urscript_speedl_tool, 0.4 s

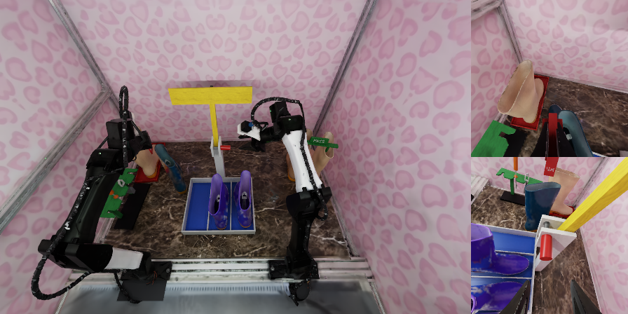R 15 540 513, -85 50 16, 1 -28 96, 46. L -393 513 525, -22 48 85, 97 0 25, 7. Camera 889, -2 78 63, 100 2 0

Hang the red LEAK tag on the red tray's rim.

speedl(in_tool([0.000, 0.000, 0.000, 0.00, 0.00, 0.00]), a=5) # right
rq_move(127) # right
speedl(in_tool([0.001, -0.191, 0.073, -0.12, -0.07, 0.07]), a=5) # left
rq_move(255) # left
